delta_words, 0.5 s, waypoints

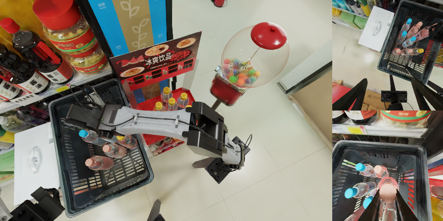R -252 567 225, -39 73 57, 84 4 54, 28. L -298 406 -81, -30 90 32, 73 0 68, 92. Camera 830, 0 93 36, 100 0 0

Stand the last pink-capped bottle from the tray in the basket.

R down 45 away 10 tipaway 3 cw 1 tipleft 1 close 16 L right 0
